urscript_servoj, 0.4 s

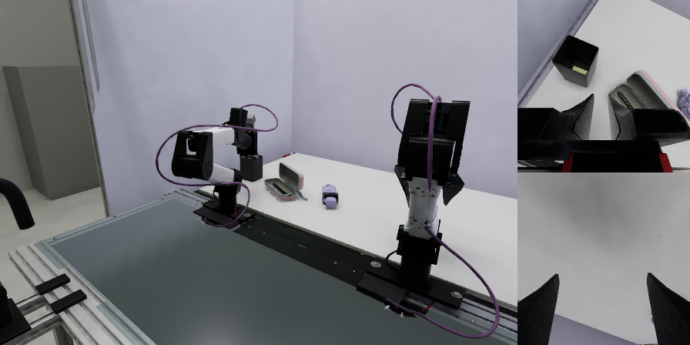R joints 8 59 49 -53 -9 -33, 214 -263 134, 40 21 -89, -66 74 -13, 93. L joints 22 27 21 -18 3 -8, 230 385 142, 87 29 -40, 38 -91 16, 22. Camera -708 -440 511, 72 61 -34, 65 -76 0
servoj([0.1481, 1.0371, 0.8485, -0.9285, -0.1652, -0.5674]) # right
rq_move(0) # right
servoj([0.3774, 0.4734, 0.3663, -0.3067, 0.0562, -0.1438]) # left
rq_move(195) # left

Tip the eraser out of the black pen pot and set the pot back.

servoj([0.8015, 0.6947, 0.2747, 0.1243, 0.6576, 0.1565]) # left
